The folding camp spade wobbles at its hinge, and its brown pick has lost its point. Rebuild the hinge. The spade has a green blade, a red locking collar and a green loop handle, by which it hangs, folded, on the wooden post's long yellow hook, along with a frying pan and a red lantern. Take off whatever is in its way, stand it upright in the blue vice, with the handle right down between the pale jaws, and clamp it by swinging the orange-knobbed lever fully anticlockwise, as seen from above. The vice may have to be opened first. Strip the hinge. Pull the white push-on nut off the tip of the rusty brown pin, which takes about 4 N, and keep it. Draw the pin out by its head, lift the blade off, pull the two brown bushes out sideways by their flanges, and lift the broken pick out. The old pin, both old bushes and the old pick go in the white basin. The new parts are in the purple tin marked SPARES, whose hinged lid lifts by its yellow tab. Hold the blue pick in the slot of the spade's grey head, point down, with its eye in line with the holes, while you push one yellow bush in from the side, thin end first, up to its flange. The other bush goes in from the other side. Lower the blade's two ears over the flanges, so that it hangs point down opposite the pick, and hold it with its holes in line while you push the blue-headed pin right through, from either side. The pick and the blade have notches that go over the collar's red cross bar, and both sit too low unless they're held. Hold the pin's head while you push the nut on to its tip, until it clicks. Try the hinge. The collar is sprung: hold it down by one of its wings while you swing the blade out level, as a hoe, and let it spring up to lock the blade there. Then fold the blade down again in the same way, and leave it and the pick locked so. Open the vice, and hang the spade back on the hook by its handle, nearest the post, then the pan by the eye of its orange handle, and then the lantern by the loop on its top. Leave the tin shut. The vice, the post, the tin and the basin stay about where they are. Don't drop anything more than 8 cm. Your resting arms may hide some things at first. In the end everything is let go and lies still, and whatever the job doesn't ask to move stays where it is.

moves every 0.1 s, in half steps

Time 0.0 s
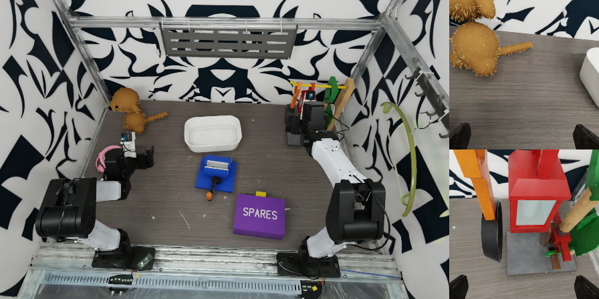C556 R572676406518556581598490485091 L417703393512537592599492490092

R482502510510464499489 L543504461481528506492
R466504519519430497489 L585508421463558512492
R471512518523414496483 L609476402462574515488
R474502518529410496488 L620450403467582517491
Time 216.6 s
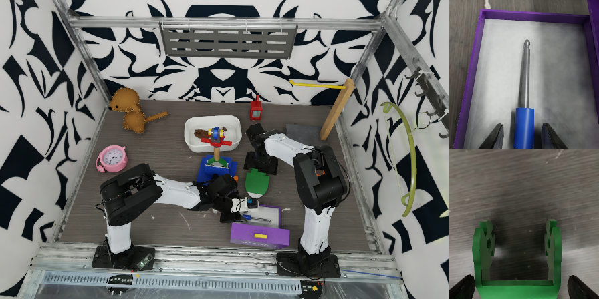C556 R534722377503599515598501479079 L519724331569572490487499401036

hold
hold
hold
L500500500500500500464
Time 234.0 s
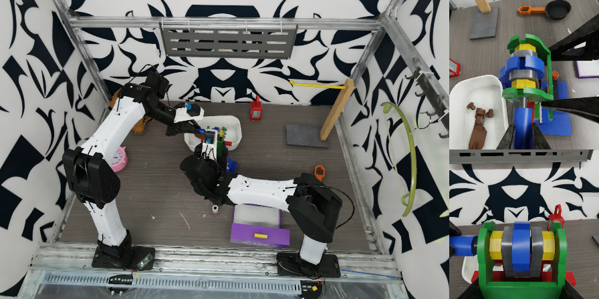C556 R491670376513517598599500486059 L478663382576564501486519403016

L519500494
L517500495
L514500495
L509500495
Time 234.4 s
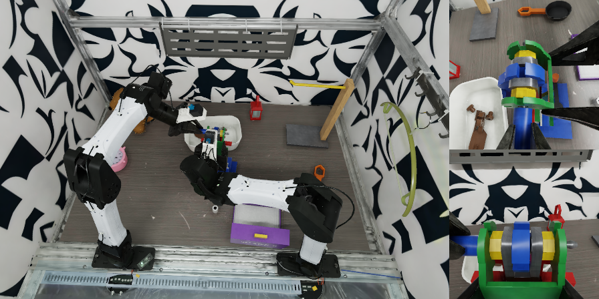C556 R491670376513517598599500486059 L480663382576565502486519403016

L506502495
L504500496
L504502496
L504500496
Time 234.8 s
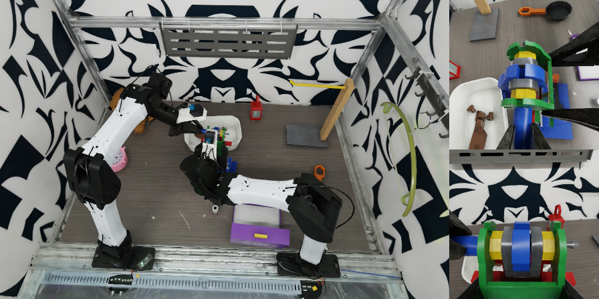C556 R491670376513517598599500486059 L480663382576564502486520403016

L504502496
L503502497
L503502497
hold
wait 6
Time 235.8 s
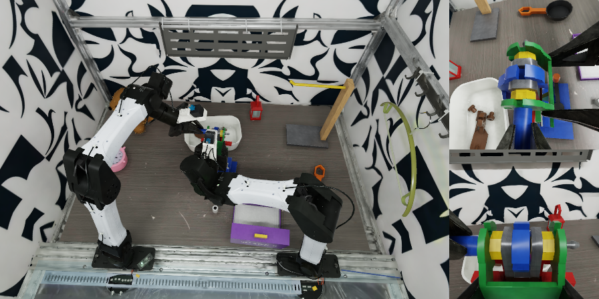C556 R491670376513517598599500486059 L480663382576565502486520403016

R500500500500502500517
R500500500500502500517
R500500500500500500516
hold
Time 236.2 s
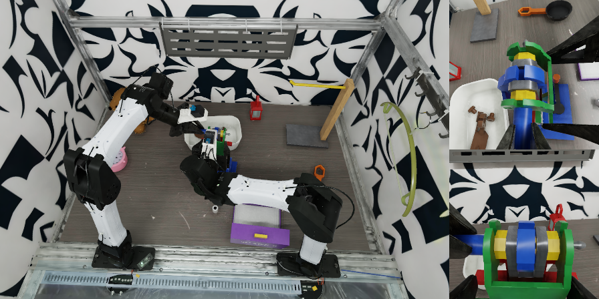C556 R490670376512518598599500487075 L481663382576565502485521403016

hold
hold
R499504463495500494500
R495510429489496488500
R492528419474478475500
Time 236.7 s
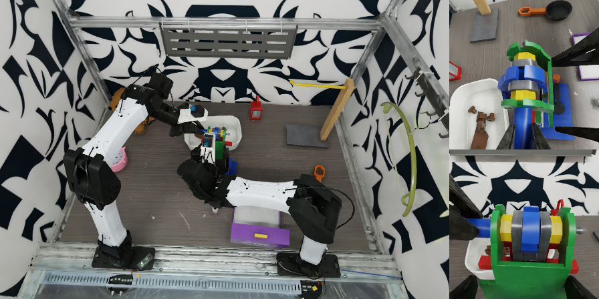C556 R488672371510521597600497491075 L481663382576565502485521403016

R493540423462462467500
R507552445455454462493
R515570454450450456493
R515586451447446450492
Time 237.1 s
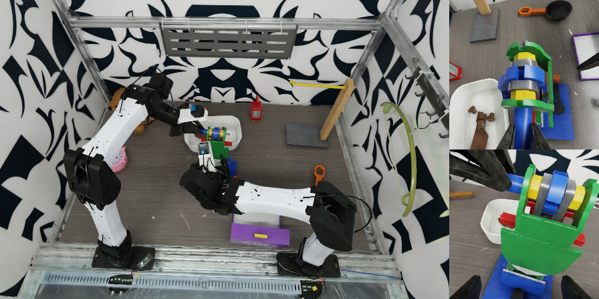C556 R487676362493539592598485514067 L481663382576565502485521403016

R514590453446444449500
R515588448446444449494
R516584446446442449500
R519582443447442450495
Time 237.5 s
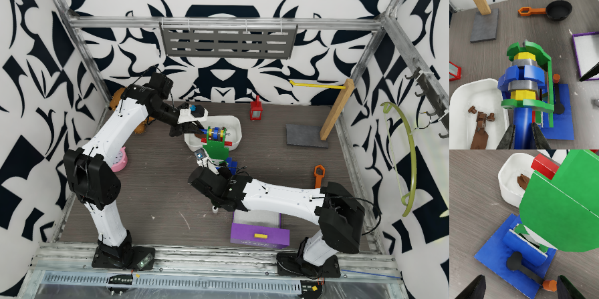C556 R488685357483560579588474539061 L481663382576565502485521403016

R517578441446442452500
R517570441446442455494
R516564443447442456495
R514568444447442456494
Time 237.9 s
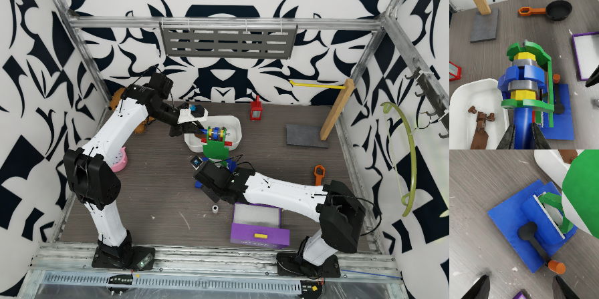C556 R490694350479582554567471569053 L481663382576565502485521403016

R517578441444440453500
R522580440444440453494
R523576439444440453500
R526570439444442453495
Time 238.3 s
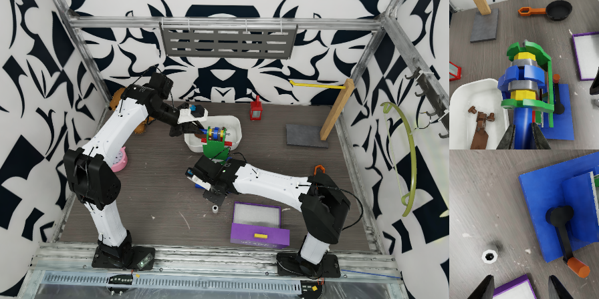C556 R491704345487595529541479589046 L481663382576565502485521403016

R526568439444442453500
R523566447448448458494
R518566457451454461500
R519546464463468471500
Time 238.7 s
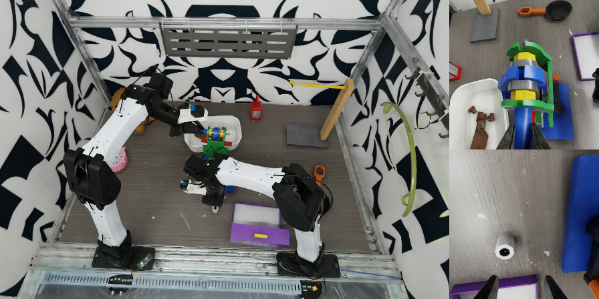C556 R490712342498600509519491598040 L481663382576565502485521403016

R521528470474480480500
R526512472482488486500
R522506477486494491500
R519506480489496491500
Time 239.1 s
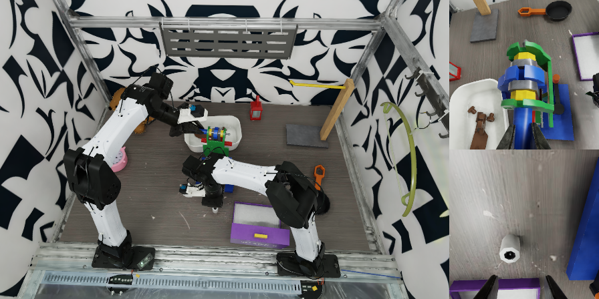C556 R490715340502600503512497599040 L481663382576564502485521403016

R519506483489496491500
R518506484490496492500
R512506489492498494500
R507506493
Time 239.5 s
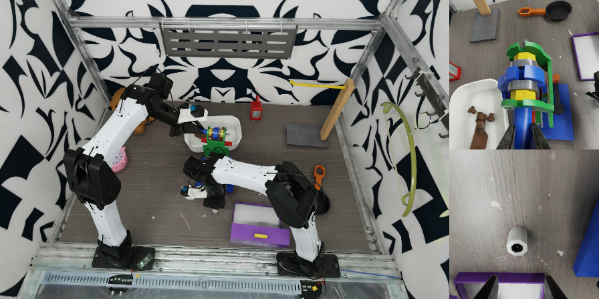C556 R492715338505600499510500599040 L481663382576564502485520403016

R503506497
hold
hold
hold
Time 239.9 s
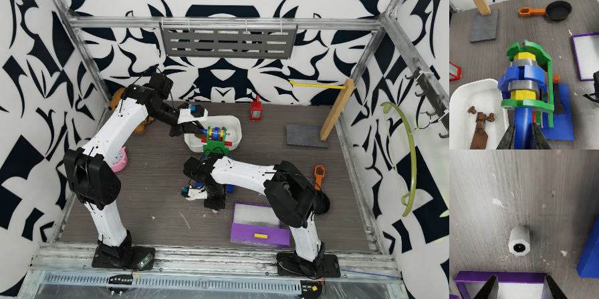C556 R493715338506600498510502599040 L481663382576564502485520403016

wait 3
R483530502503488503500
R467560503505478506500
R474570501506480503500
R492564497503488500500
